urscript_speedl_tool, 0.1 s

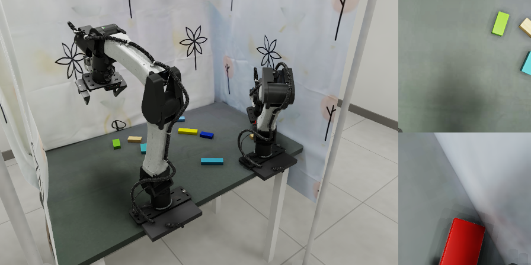R 263 723 1310, 4 75 65, 97 -18 15, 51. L -319 459 978, -26 90 36, 81 -1 59, 94. Camera 762, 0 52 85, 100 0 0

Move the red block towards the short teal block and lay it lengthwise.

speedl(in_tool([-0.013, -0.006, 0.004, 0.00, -0.06, 0.01]), a=5) # right
rq_move(120) # right
speedl(in_tool([0.000, 0.000, 0.000, 0.00, 0.00, 0.00]), a=5) # left
rq_move(0) # left
